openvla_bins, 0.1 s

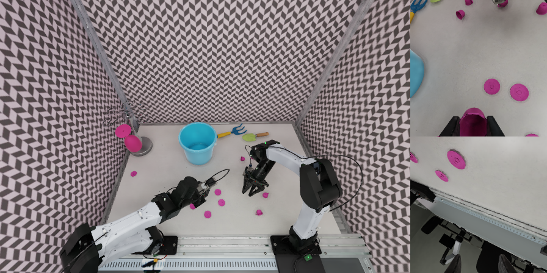R 194 260 772, -48 86 19, 87 44 21, 36. L 4 240 774, 58 -2 82, 52 78 -35, 26. Camera 887, -2 -64 -77

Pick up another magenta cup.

137 134 132 135 128 121 101 129 129 134 120 125 131 52
